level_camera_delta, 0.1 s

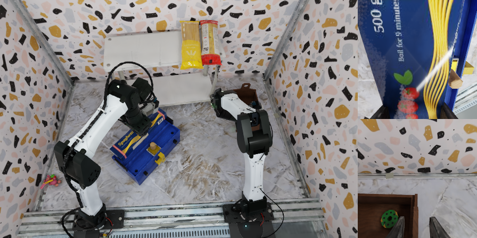R 349 835 515, 90 43 2, 2 -1 -100, 32. L -159 749 419, 4 100 3, 78 -1 -63, 56. Camera 949, 0 85 53, 100 0 0

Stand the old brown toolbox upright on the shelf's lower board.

R501513506503499500499 L499504500498500501459
